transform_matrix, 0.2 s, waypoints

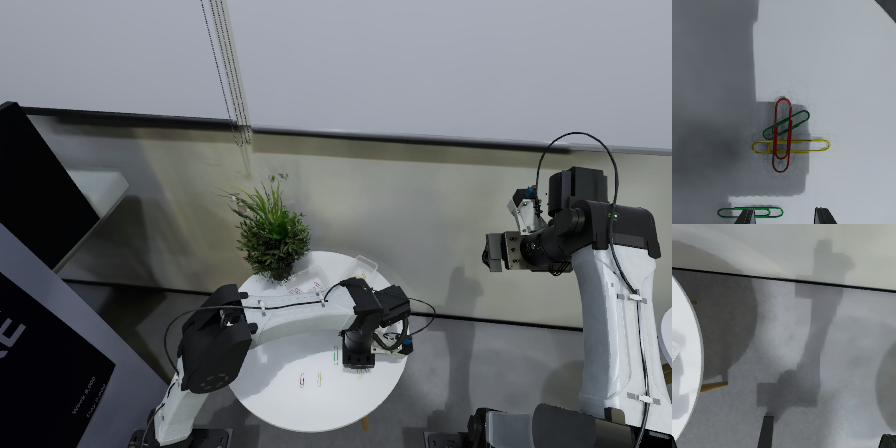R 270 -352 312, 49 -1 -87, 0 -100 1, 92. L 174 -64 60, 0 -4 -100, -100 3 0, 28. Camera -123 -11 806, 70 0 -72, 1 -100 1
right matrix: 0.872 -0.001 0.489 0.270 0.004 -1.000 -0.010 -0.352 0.489 0.011 -0.872 0.312; gripper: 0.092
left matrix: -0.026 -1.000 0.000 0.174 -0.999 0.026 -0.036 -0.064 0.036 -0.001 -0.999 0.060; gripper: 0.028

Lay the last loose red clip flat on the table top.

right matrix: 0.872 -0.001 0.489 0.271 0.004 -1.000 -0.010 -0.352 0.489 0.011 -0.872 0.312
left matrix: -0.044 -0.999 -0.008 0.173 -0.997 0.045 -0.064 -0.072 0.065 0.005 -0.998 0.065; gripper: 0.029
